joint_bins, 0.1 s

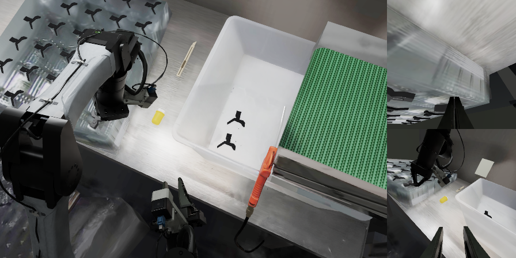R joints 62 104 28 68 31 -10, 272 98 127, 85 51 -11, 52 -82 24, 31. L joints 9 129 110 -82 -15 54, 380 332 70, -23 22 -95, -73 -68 2, 3. Camera 151 0 781, 36 15 -92, 38 -93 0

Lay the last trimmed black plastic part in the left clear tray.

128 128 128 128 128 128 89 128 128 128 128 128 128 0
